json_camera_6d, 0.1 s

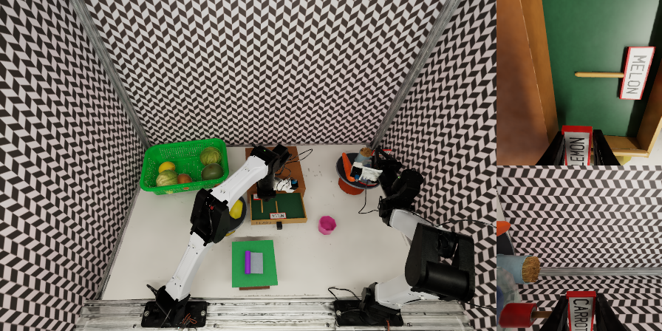R 459 -38 842, -2 -78 63, -3 -63 -78, 25. L 68 115 917, 5 56 83, 3 83 -56, 25. Camera 892, -2 -63 -77
{"right": {"position": [0.459, -0.038, 0.842], "rotation": [-0.999, 0.036, 0.014, -0.034, -0.626, -0.779], "gripper": 0.025}, "left": {"position": [0.068, 0.115, 0.917], "rotation": [0.998, -0.049, -0.025, 0.026, 0.827, -0.562], "gripper": 0.025}}

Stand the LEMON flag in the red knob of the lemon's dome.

{"right": {"position": [0.459, -0.038, 0.841], "rotation": [-0.999, 0.036, 0.015, -0.034, -0.625, -0.780], "gripper": 0.000}, "left": {"position": [0.065, 0.116, 0.907], "rotation": [0.999, -0.034, -0.005, 0.024, 0.802, -0.597], "gripper": 0.000}}
